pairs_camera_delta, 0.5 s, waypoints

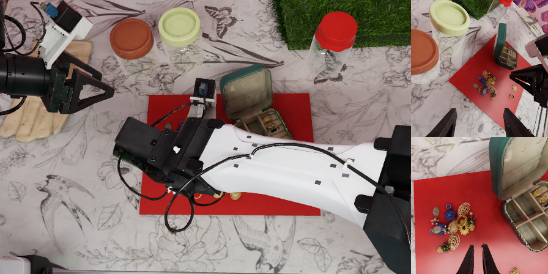R -1 11 690, 13 -20 97, 99 11 -10, 12. L -171 -86 641, 78 2 62, 52 54 -67, 55. Camera 720, -6 -39 -92

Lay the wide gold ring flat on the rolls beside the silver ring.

R: position x=-1 y=+1 z=-3 rotation rx=-0.1 ry=-8.2 rz=-15.9 grip=+14 | L: position x=+1 y=-1 z=+0 rotation rx=+0.2 ry=+0.3 rz=+0.0 grip=+1
